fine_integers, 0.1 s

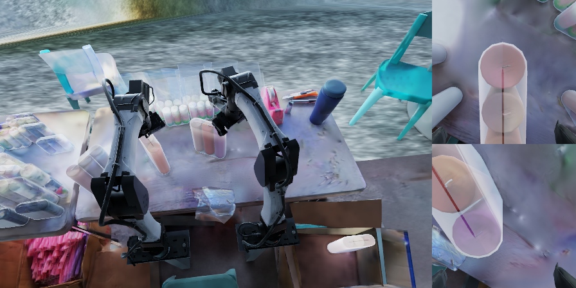R 362 -97 222, 14 10 -99, 60 -80 1, 91. L 360 213 230, 28 17 -95, 51 -86 0, 92. Camera -148 -11 941, 52 -3 -85, -10 -99 -3
36213,-9713,22234,-29231,-9796,-2506,9112,35953,21316,22968,-29007,-8018,-4856,9180

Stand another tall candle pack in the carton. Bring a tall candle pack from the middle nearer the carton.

37601,-5936,23239,-28189,-11402,-3073,9180,35940,21329,22970,-29018,-8001,-4845,9180
